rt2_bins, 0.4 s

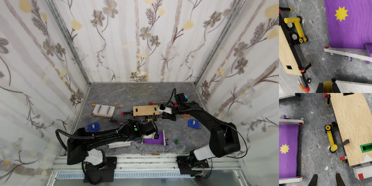R 282 -129 128, 9 63 -77, 99 -14 1, 24. L 171 37 128, 45 -14 -88, -85 23 -47, 13. Camera -127 63 893, 64 -2 -77, -1 -100 1

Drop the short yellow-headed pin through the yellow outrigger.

0 128 128 128 128 128 129 191 149 138 130 65 124 207 254
